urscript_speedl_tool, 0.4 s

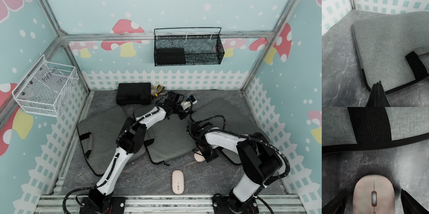R 256 867 376, 33 94 11, 37 -2 -93, 76. L 186 808 612, 83 51 22, 27 -2 -96, 0. Camera 886, 0 78 63, 100 0 0

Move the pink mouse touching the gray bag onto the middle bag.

speedl(in_tool([0.000, -0.001, -0.002, 0.00, 0.00, 0.00]), a=5) # right
rq_move(81) # right
speedl(in_tool([0.000, 0.000, 0.000, 0.00, 0.00, 0.00]), a=5) # left
rq_move(255) # left
